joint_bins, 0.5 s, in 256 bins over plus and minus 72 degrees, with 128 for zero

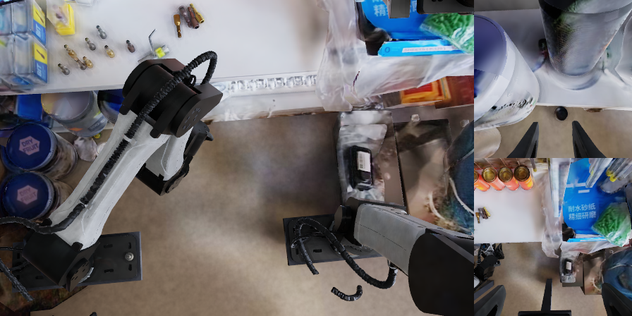R joints -13 76 97 -84 -6 -10, 272 -274 617, 46 0 -89, -2 -100 -1, 94. L joints -42 163 42 66 -34 -33, 301 84 95, 73 9 -68, 6 -100 -7, 34. Camera 7 -12 1021, 20 -6 -98, -9 -100 4

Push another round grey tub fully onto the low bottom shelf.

128 128 128 128 128 128 255 133 127 117 129 128 129 89
